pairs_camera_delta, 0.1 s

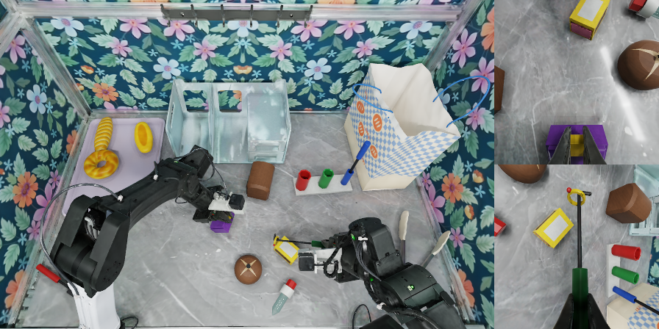R 191 195 713, -32 -2 95, -2 -100 -3, 14. L -54 150 832, 60 58 55, -29 80 -53, 13. Camera 853, 1 -53 -85

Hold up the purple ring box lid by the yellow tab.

R: position x=-30 y=-20 z=+4 rotation rx=+1.0 ry=+4.8 rz=+3.0 grip=-14 | L: position x=+0 y=-4 z=-15 rotation rx=-3.9 ry=+14.5 rz=-6.0 grip=-13
